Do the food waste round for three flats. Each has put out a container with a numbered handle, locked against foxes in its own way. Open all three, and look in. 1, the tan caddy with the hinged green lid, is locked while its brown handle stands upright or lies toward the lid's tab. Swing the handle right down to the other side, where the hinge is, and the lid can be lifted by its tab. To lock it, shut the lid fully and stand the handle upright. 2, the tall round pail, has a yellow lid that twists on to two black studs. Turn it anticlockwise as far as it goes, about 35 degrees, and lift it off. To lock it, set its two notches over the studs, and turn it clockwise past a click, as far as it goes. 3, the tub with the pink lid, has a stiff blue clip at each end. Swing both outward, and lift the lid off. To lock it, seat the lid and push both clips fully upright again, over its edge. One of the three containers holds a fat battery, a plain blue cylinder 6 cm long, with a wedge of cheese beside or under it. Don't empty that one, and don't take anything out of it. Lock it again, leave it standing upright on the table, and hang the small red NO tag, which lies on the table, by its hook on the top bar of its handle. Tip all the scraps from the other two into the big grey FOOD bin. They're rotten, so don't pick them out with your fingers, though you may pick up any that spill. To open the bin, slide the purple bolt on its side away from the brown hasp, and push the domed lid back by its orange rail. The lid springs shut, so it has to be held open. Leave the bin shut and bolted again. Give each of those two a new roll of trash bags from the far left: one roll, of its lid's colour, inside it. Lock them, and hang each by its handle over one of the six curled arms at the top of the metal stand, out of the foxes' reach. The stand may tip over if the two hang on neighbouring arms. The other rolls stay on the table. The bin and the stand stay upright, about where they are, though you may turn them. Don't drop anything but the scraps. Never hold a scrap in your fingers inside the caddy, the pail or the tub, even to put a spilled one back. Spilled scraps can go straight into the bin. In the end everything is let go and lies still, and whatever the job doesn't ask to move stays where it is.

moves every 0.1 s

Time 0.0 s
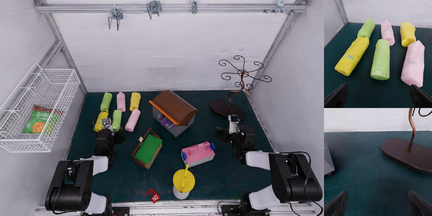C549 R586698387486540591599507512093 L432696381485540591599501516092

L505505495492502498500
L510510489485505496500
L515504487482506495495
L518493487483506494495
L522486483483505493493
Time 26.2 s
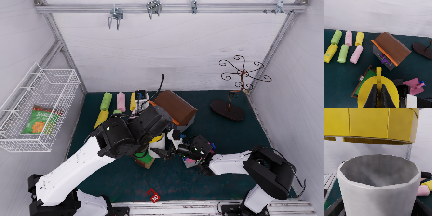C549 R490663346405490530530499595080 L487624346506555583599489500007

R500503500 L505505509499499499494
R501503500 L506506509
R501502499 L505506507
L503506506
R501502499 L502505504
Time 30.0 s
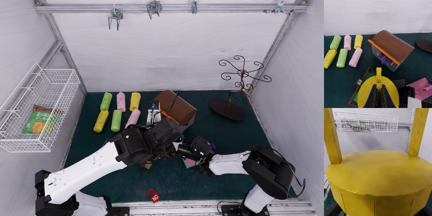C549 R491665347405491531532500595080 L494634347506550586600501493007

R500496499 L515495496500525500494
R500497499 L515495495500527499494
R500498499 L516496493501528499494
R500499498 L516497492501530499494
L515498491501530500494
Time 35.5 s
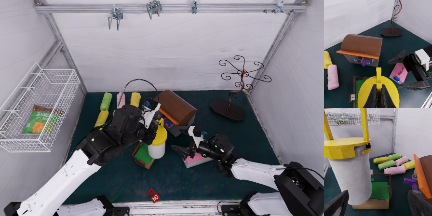C549 R515667353411503545545504589092 L495633346554551567578500437007

R531514536489519490500
R531514533490518491500
R532511533491518492500
R532511532491518492500
R530511529490516492500 L511505492501501501494
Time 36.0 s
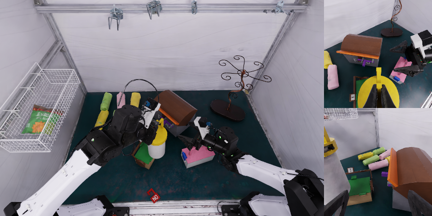C549 R526666364421511560561506579092 L495634346554551567578500437007

R528511526490514492500 L523510484503502502494
R522517516488510492493 L533511478503504501494
R519523510486508491493 L535507478504504498494
R516526505485506490500 L532500484504502495494
R517525503485506490489 L532500485504501494494
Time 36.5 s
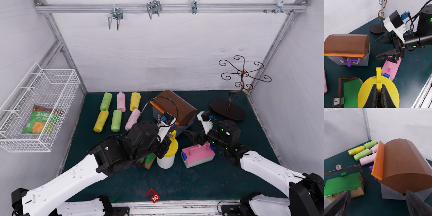C549 R532668368427524564567510573083 L508640336559551562570504429007

R518524502484506490489 L533500483503502494494
R520525501483506489494 L535501481502503494494
R517522501486506491500 L527499486502501494494
R519522498485505490486 L526500486501501494494
R521523496484505490486 L527502484501502494494
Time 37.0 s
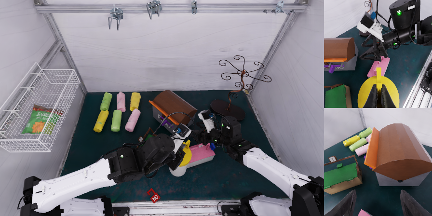C549 R537672368432539562571514569065 L521643327566549558565503424007

R524521496483506489492 L532504479501504494494
R519519495485505491500 L527503483500503495494
R519519492484504491484 L527504483500504495494
R520520491483504491484 L528504482500504494494
R523518491483504491491 L532506478500505494494
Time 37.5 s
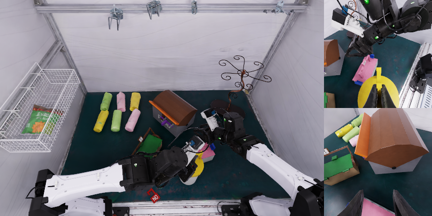C549 R543674367438552558575517564046 L532647318572547551557501418007

R519517491485503492500 L527505482499504495494
R519520488483503492483 L528508484499504496494
R520522486481502492483 L528511484500504496494
R520521486480503492491 L529513484500504497494
R523524485477503491483 L525519486499504498494
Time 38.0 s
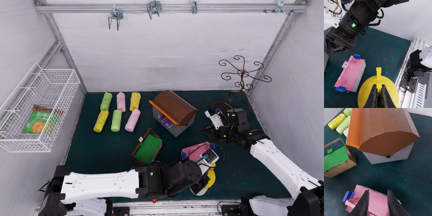C549 R549675366443562553578520559029 L542654310576548545551501414007

R524528482474503490483 L520519492499502498494
R525531480472503489479 L512518496
R525532477470502490488 L508516497
R523533475470502490500 L504516498499500499494
R523533474469502490500 L502516498499500500494
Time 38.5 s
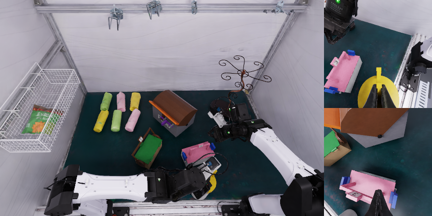C549 R557681362451580536582528550000 L545664309575550543549502413007

R520532474470502490500 L502509498
R519531476472502490500 L502504498
R518529478474502491500 L502501499
R518527480476502491500 L501502499
R515522485481502492500 L502501499499500499524
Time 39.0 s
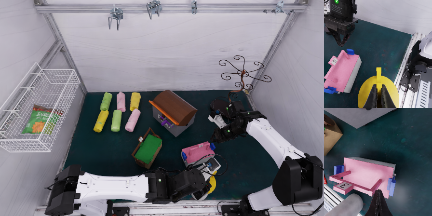C549 R561687359457589517585533542000 L546666309575550543549501413007

R512519489485501494500 L501502499499500499524
R510515490489501495500 L501502498499500500518
R509512490491501495500 L498507498
R508511490492501496500 L497509498499500504500
R508510490492500496500 L496509499499500504500
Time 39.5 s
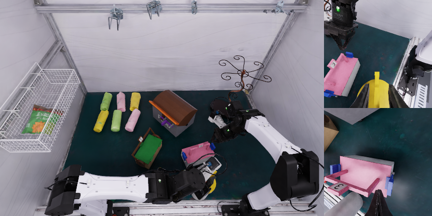C549 R562689358459590512585534539000 L547664309577546543549499413029

R508510491492500496500 L496509499500500504500
R508510491492501496500 L497508499500500504500
R507509492493501496500 L484503495498499506500
R505507493495500497500 L470497491497498509500
R503503495497500498500 L470493492497498507500
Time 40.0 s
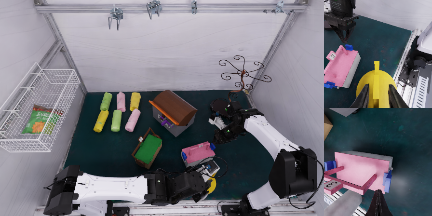C549 R564692356462592507587533537000 L543667306573554541549501413029

R501502498 L473479498494494503500
L479471504490490500500
L488472513485486500495
L493475520481483499495
L494486526480481501493
